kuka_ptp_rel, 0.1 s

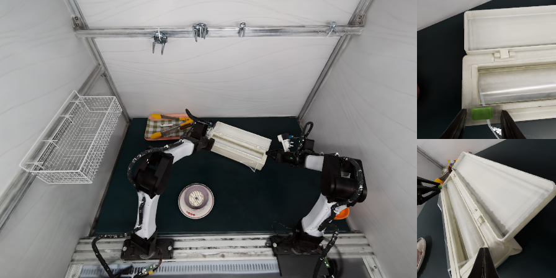R joints -14 105 51 2 -56 -3, 409 -264 89, 54 72 -44, 39 -68 -62, 0. L joints -27 119 85 -9 3 7, 495 45 92, 60 -37 -71, -56 -83 -5, 40. Camera -115 65 880, 62 -2 -78, -2 -100 0

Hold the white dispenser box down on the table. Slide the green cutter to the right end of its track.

R: GRIP(0.1)
L: PTP_REL {A1 -1.48, A2 -0.02, A3 0.09, A4 0.08, A5 -0.69, A6 -0.93}
L: GRIP(34.8)
